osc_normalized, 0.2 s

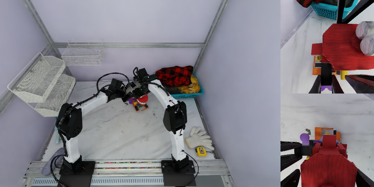R 449 -80 175, 33 22 -92, 55 -84 -1, 90. L 449 -13 162, 44 -61 -66, -86 -50 -11, 17. Camera -105 -70 883, 62 -1 -79, -1 -100 1

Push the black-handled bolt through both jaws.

[0.000, 0.001, -0.002, 0.000, 0.000, 0.000, -0.96, 0.000, -0.005, -0.001, 0.000, 0.000, 0.000, 1.00]
